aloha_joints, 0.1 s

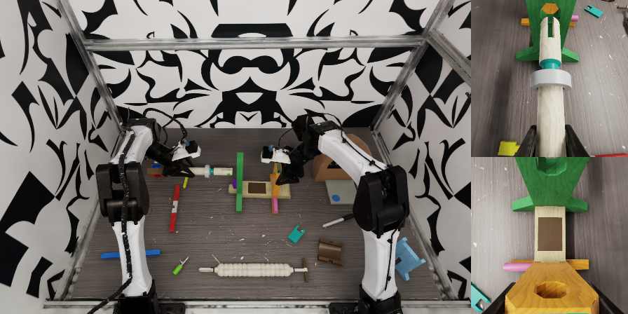R joints 18 122 108 -64 -28 -67, 412 -86 129, 3 50 -87, 100 -3 1, 68. L joints 5 129 114 -81 44 98, 421 213 132, -5 -71 -70, -100 3 4, 26. Camera -126 59 882, 63 0 -78, 0 -100 0
[0.088, 2.258, 1.993, -1.414, 0.772, 1.716, 0.29, 0.313, 2.128, 1.879, -1.111, -0.486, -1.166, 0.75]

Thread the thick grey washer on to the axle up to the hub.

[0.078, 2.259, 2.001, -1.414, 0.772, 1.707, 0.14, 0.313, 2.128, 1.879, -1.111, -0.486, -1.166, 0.73]
